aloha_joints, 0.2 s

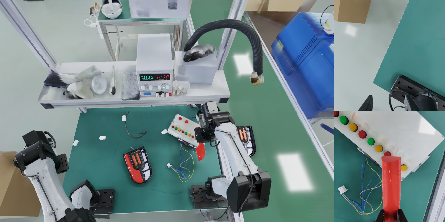R joints 6 72 60 -70 -5 0, 221 -238 151, 13 11 -99, 12 -99 -10, 16. L joints 35 52 56 -84 -13 14, 92 392 180, 1 29 -96, 39 -88 -26, 39. Camera -111 -50 945, 53 -3 -85, -5 -100 1
[0.613, 0.907, 0.976, -1.463, -0.232, 0.237, 0.42, 0.113, 1.249, 1.049, -1.226, -0.095, 0.007, 0.17]

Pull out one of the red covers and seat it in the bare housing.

[0.610, 0.897, 0.974, -1.390, -0.216, 0.240, 0.42, -0.069, 1.237, 1.068, -1.275, -0.061, -0.201, 0.00]
